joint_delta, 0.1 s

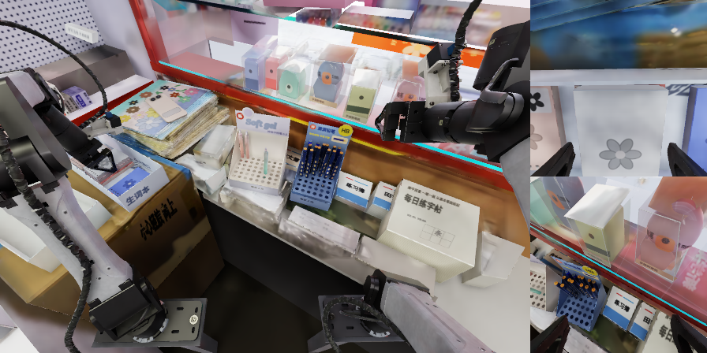R joints -18 53 65 -49 -14 -11, 277 -276 196, 82 0 -58, 0 -100 0, 93. L joints 35 120 105 -70 11 68, 368 444 1, 17 -11 -98, -56 -83 0, 84. Camera -82 2 454, 65 -2 -76, -2 -100 1

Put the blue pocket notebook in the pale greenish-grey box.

R500500500500500500501 L500498504496500500501
